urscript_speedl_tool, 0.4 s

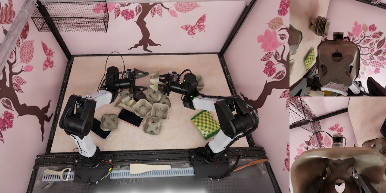R 65 720 499, -92 8 38, -2 96 -26, 52. L 7 717 494, 97 12 20, 6 -96 28, 92. Camera 917, 0 87 49, 100 0 0

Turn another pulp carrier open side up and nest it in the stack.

speedl(in_tool([0.023, -0.017, -0.051, -0.49, 0.02, -0.27]), a=5) # right
rq_move(74) # right
speedl(in_tool([-0.072, -0.001, -0.018, 0.48, 0.17, 0.39]), a=5) # left
rq_move(0) # left
